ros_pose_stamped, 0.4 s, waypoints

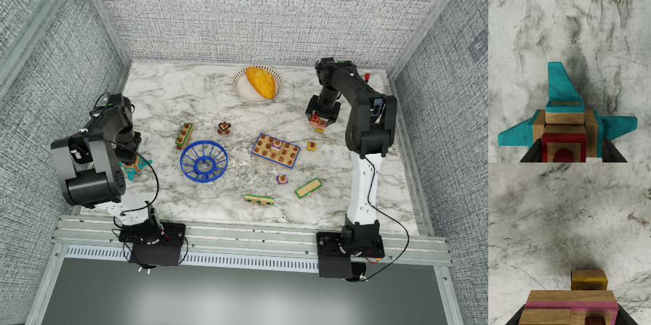R 445 -235 46, 0 -2 -100, -34 -94 2, 63. L 238 423 67, -1 26 -97, 100 -1 -1, 45. Camera -173 11 865, 46 3 -89, 6 -100 0
right_pose: {position: {x: 0.4454, y: -0.2353, z: 0.0458}, orientation: {x: 0.985, y: -0.175, z: 0.002, w: 0.009}}
right_gripper: {position: 0.0627}
left_pose: {position: {x: 0.2381, y: 0.4228, z: 0.0666}, orientation: {x: -0.705, y: -0.698, z: -0.088, w: 0.096}}
left_gripper: {position: 0.0453}

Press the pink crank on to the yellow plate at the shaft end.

right_pose: {position: {x: 0.4475, y: -0.2335, z: 0.0499}, orientation: {x: 0.984, y: -0.178, z: 0.005, w: 0.005}}
right_gripper: {position: 0.0214}
left_gripper: {position: 0.0455}
